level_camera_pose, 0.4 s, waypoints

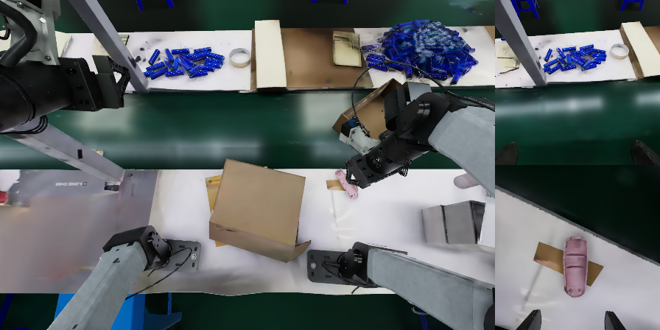R 269 479 164, 0 100 -1, 92 0 40, 52. L -253 246 265, 5 56 83, 100 2 -7, 92. Camera 557, -2 93 38, 100 2 0
R567620291500600499592500540052 L437561316505556583600502493092

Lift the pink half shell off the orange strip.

R567628291500600497592501540051
